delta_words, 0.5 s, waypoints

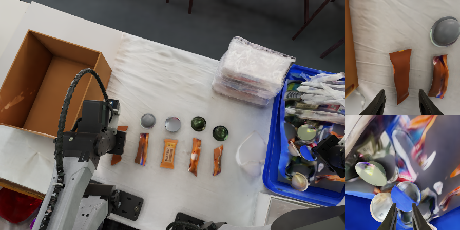R 435 691 47, 3 98 18, 67 12 -73, 22. L -177 702 88, 3 98 19, 99 0 -15, 47. Camera 775, 0 97 23, 100 0 0

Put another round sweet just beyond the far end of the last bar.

R close 8 L open 1
